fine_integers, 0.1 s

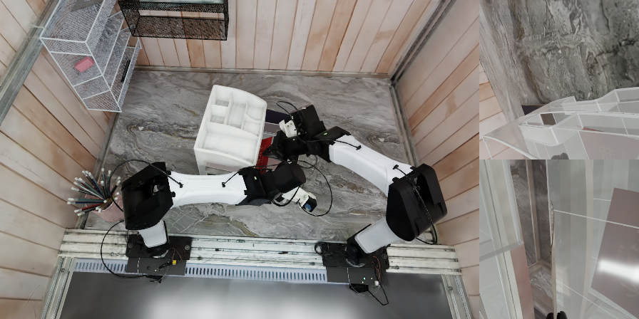R 279 -22 136, 14 70 -70, -14 -68 -71, 2. L 208 -96 125, 57 -46 -68, -52 44 -73, 0. Camera -166 42 934, 47 2 -88, 4 -100 0
27931,-2173,13613,-23353,2369,-946,154,20767,-9554,12536,-10949,23569,-10218,0

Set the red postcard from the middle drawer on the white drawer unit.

27812,-2781,14011,-23185,2565,-997,0,20575,-9441,12351,-10804,23734,-10165,0
